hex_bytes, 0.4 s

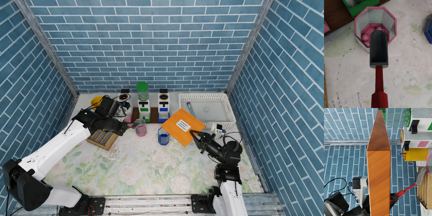R 138 623 371, -72 -1 70, 0 100 2, 6. L -184 663 424, 29 86 42, 87 -5 -49, 14. Camera 867, 0 77 64, 100 0 0

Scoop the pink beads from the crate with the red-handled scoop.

800800800800800800FFF8078017F67F980A804FFF
